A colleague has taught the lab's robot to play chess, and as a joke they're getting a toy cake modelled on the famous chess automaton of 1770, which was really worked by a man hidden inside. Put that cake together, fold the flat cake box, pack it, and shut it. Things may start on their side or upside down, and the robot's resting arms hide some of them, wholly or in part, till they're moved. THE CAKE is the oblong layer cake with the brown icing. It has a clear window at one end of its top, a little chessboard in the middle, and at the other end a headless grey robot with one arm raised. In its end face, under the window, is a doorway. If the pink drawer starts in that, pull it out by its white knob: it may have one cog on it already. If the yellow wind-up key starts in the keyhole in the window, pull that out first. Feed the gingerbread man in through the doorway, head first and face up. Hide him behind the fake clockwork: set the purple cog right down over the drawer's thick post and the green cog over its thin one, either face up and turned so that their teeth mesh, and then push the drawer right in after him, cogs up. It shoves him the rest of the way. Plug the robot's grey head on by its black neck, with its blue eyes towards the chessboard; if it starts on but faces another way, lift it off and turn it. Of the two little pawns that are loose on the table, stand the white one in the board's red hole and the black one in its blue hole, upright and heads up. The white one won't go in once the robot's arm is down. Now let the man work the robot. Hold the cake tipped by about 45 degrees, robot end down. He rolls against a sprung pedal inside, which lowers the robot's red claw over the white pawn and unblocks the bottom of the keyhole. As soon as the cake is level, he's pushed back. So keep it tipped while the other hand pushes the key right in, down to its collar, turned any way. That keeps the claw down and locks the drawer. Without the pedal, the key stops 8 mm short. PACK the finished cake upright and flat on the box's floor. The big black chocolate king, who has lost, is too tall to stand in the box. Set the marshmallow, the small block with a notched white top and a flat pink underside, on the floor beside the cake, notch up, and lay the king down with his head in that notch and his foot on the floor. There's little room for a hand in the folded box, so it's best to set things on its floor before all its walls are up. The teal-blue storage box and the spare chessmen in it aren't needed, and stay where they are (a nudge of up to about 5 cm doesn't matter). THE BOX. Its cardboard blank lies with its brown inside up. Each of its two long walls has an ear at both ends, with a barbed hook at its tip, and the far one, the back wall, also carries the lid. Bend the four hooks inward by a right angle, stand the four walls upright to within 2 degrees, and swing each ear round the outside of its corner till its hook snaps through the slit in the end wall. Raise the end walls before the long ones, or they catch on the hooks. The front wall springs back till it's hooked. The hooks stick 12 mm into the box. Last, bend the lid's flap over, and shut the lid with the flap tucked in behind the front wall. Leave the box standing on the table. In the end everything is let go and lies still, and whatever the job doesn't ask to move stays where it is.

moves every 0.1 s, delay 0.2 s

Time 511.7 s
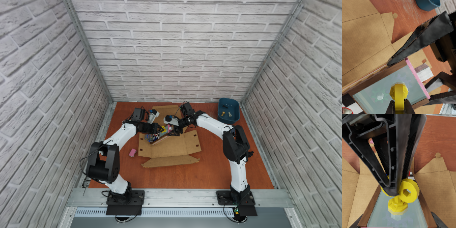C551 R496691369420560495492498600068 L489688368574561527566440455008

R492493499 L513510503
R492492499 L513510503
R492492499 L513510503
R492492499 L513510503
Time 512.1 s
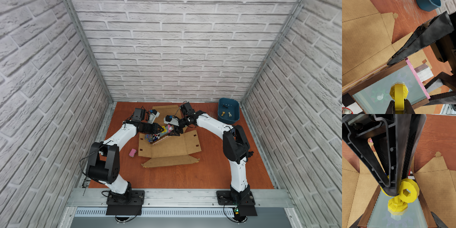C551 R497691369421561495492497600068 L489688368574562527566440455008

R492492499 L513510503
R491492499 L513509503
R491492499 L512509503
R491492499 L512509503
R491492499 L512509503
R491492499 L512509503
R492494500 L510507502
R494496500 L507505502
R495497500 L506504501
R496499500 L504502501
R497501500 L501500500
R498503500 L500499499
R498503499 L500499499500502500514
R498503499 L500499499499502500508
R498503500 L501499499499501499506
R498503500
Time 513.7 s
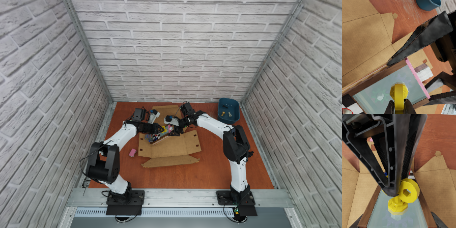C551 R497692369421561496492497600068 L490688368574562527566441454014

R498503500 L501499499
R498503500 L501499499
R498503500 L502499499
R498503500 L502499499499501499514
R498503500 L501499499499501499514
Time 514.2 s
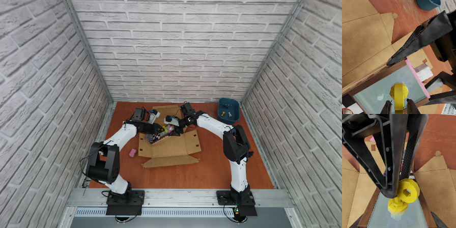C551 R497692369421561496492497600068 L490688368574562527566441454016

R498503500 L501499499499501499508
R498503500
R498503500
R498503500
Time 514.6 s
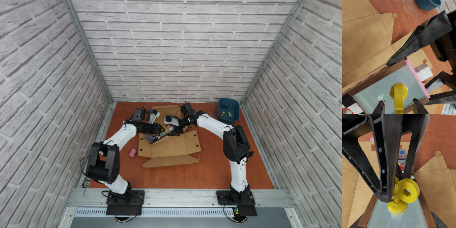C551 R497692369421561496492497600068 L490688368574562527566441454030

R498503500
R498503500
R498503500
R498503500
R498503500
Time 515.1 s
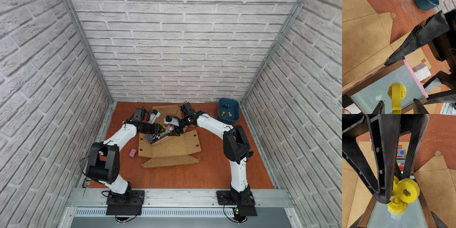C551 R497692369421561496492497600068 L490688367575561526565440453030

R498503500
R497503500
R498503500
R498503500
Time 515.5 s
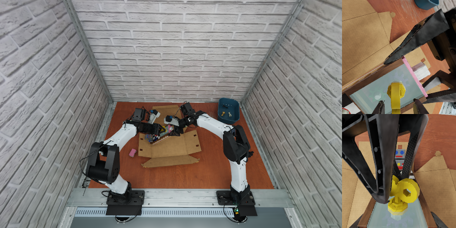C551 R497692369421561496492497600068 L490688367575561526565440453030

R498503500
R498503500
R498503500
R498503500
R498503500
R498503500
R498503500
R498503500
R498503500
R498503500
R498503500499500500507 L493495498
R498503500 L486489495
R498503500 L480484492
R498503500 L478479489
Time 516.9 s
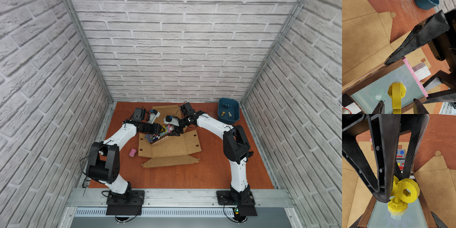C551 R497692369421561496492497600068 L489688367574562526566440454030

R497503500 L475472485
R497503500 L473468482502502500500
R498503500 L468474481501500506500
R498503500 L465483478500497512500
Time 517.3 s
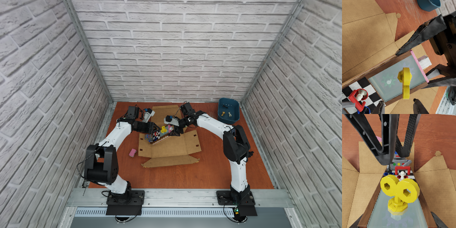C551 R497692369421561496492497600068 L481683367574562527567440456030

R498503500 L461492477499494518500
R498503500 L456499478499491522500
R503505501499500501500 L452502480499490525500
R509508502498499502500 L450503482499489526500
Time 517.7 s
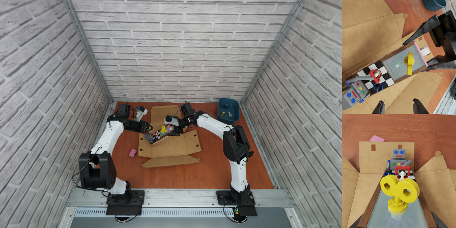C551 R497692369421561496492497600068 L470677363566568531574447458030

R514510503 L449503483499488527500
R517511503 L448502483499488528500
R516510503499499503500 L447501483499488528500
R515508503500499504500 L446500483500487528500
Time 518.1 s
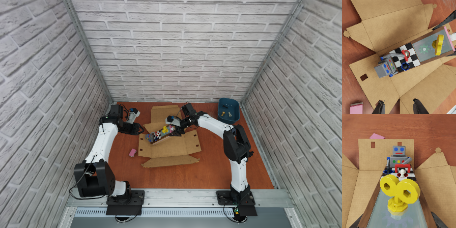C551 R500694369421561495493498600068 L456678360546581537588465467030

R515506502500499505500 L448500484500488527500
R514504502500499506500 L451500484500488526500
R513501501500499506500 L465501487499491519500
R512499501500499507500 L478503489498494512500
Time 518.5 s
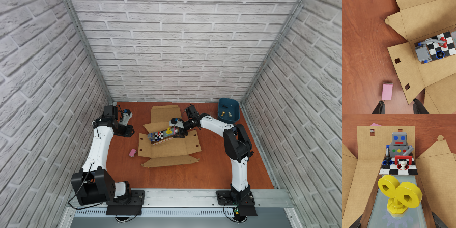C551 R505700370421561495493499600068 L441677357521589541597488477030

R512498501500499507500 L488504491498497507500
R513498501500499508500 L493503492498498505500
R512497502500499508500 L494503492499498504500
R512497502500499508500 L495503493499498503500
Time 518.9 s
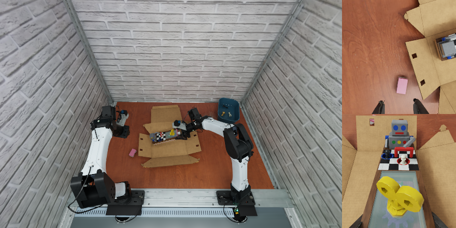C551 R510705369420560495493499600068 L436677356510590542598498481030

R507493502500498508500 L496502493499498503500
R506493503500499508500 L496502493499498503500
R506494504500499508500 L496502493499498503500
R506496504500499508500 L496502493499498502500
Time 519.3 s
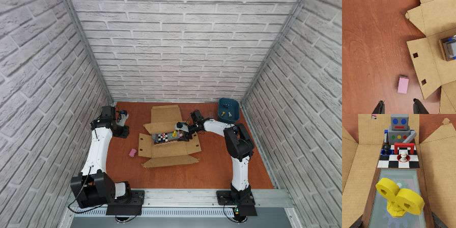C551 R513709368419558494492499600068 L435677356509590542598499481030

R504494505500499507500 L497502493
R503494505500499507500 L497502493
R504496506500499507500 L497503494
R505498505500500507500 L497502494
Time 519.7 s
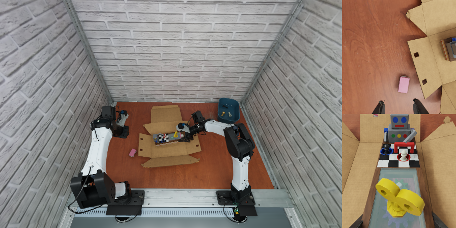C551 R514710368418557494491499600068 L435677355508590542598500481030

R506500505500500507500 L498503494
R505498506500500506500 L498503494
R503496507500500505500 L498502494
R502494507500500505500 L498502494
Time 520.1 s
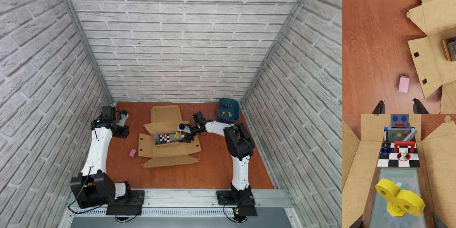C551 R516712368417555493491499600068 L435677355508591542598500482030

R501493506500500504500 L498503494
R501493506500500504500 L498502494
R501493506500500504500 L498502494
R501494506500500504500 L498502494
R501493506500500504500 L498502494
R501493506500500504500 L498502494
R501493506500500504500 L498502495
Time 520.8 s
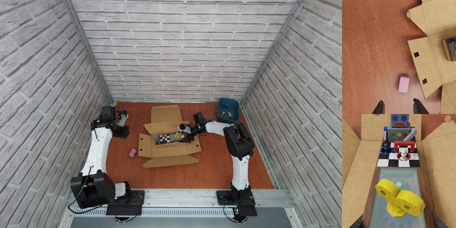C551 R516712368416554493491499600068 L435677355508591542598500482030

R501493506500500504500 L498502497
R501493506500500504500 L499502499
R500492506500500504500 L499502500
R500492506500501503500 L499502500
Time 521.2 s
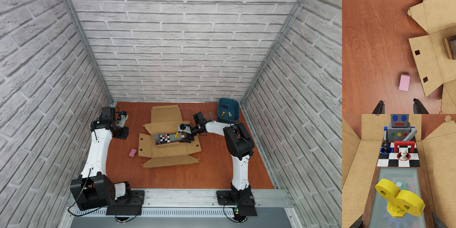C551 R516712368416554493491499600068 L435677354507591542598501482030

R500492506500501503500 L499502500
R500492506500501503500
R500492506500501503500
R500492506500500503500
R500492506500500503500
R500492506500500503500
R500492505501501503500
R500492505501501503500
R500492505501501503500
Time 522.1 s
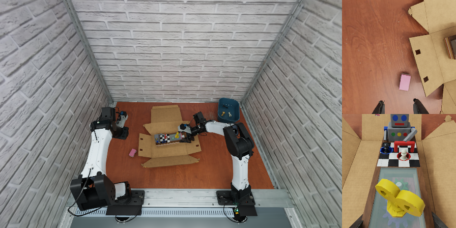C551 R516712368416554492490499600068 L434678354506591541598501482030

R500493505500501503500
R500493505500501503500
R500493505500501503500
R498495504500501503500
R496498504500502504500
R494501504500503504500
R492503504501503505500
R491505505502503505500
R490506507502503504500
R490507508503503504500
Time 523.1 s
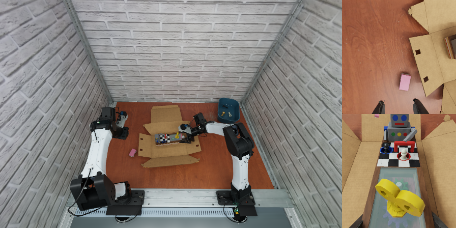C551 R516713368415552493492501600068 L434678354506591541598501482030

R489507509503502504500
R490504508503502503500
R492504508503501503500
R493503507504501503500
